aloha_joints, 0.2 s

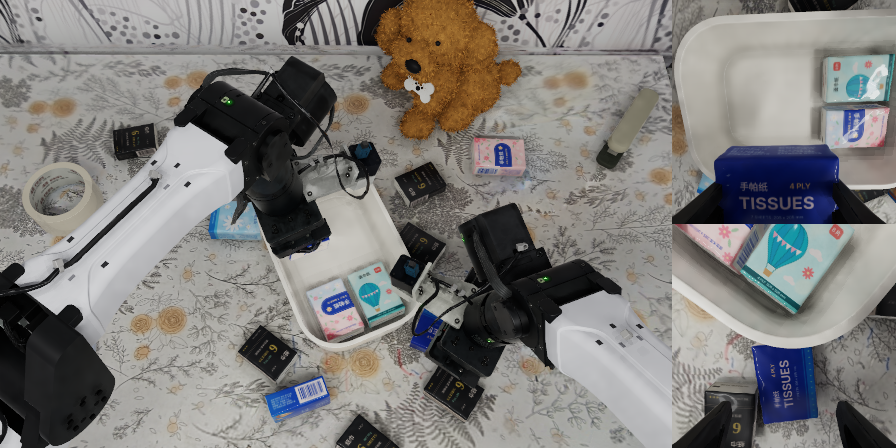R joints 21 90 54 -41 -10 -38, 275 -169 62, 16 24 -96, 87 -50 2, 75. L joints -33 130 124 -73 7 32, 391 20 122, 10 -19 -98, -92 -40 -1, 65. Camera 52 -39 808, 44 2 -90, 2 -100 -1
[-0.583, 2.267, 2.161, -1.282, 0.127, 0.565, 0.72, 0.364, 1.563, 0.937, -0.717, -0.171, -0.662, 0.83]

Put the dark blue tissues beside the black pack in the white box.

[-0.588, 2.303, 2.132, -1.266, 0.110, 0.555, 0.56, 0.359, 1.598, 0.931, -0.677, -0.203, -0.678, 0.83]
